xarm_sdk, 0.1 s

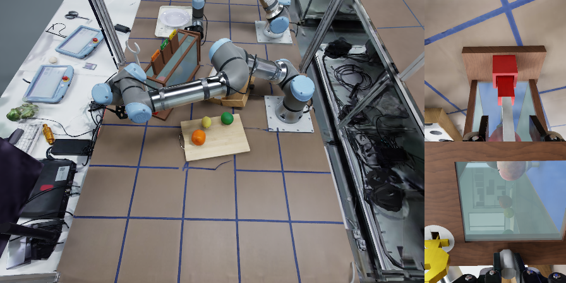R 528 -46 100, -8 100 0, 1 0 -100, 18. L 765 428 156, -23 -57 -79, 93 -37 0, 46. Camera 457 1128 1017, -2 -49 -87, -100 -2 4
right.set_servo_cartesian([527.9, -45.7, 100.1, -90.0, -0.3, 4.5])
right.set_gripper_position(171)
left.set_servo_cartesian([765.3, 428.4, 156.3, -179.7, 38.1, 68.4])
left.set_gripper_position(442)

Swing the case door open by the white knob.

right.set_servo_cartesian([531.7, -72.3, 102.4, -89.8, -0.6, 4.6])
right.set_gripper_position(68)
left.set_servo_cartesian([765.3, 429.0, 158.4, -179.8, 38.0, 68.4])
left.set_gripper_position(447)
